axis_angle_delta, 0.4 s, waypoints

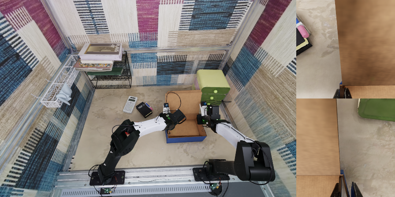R 343 -320 85, 64 0 -77, 2 -100 2, 17. L 344 -68 90, 68 2 -74, 2 -100 -1, 5. Camera -109 46 883, 63 0 -78, -3 -100 -3

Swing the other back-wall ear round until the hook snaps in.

right position: 0.6 0.6 0.5; rotation: 0.76 -0.59 0.26 1.8; gripper: 0.5
left position: 0.0 0.0 0.0; rotation: -0.39 -0.02 -0.92 0.1; gripper: 0.0
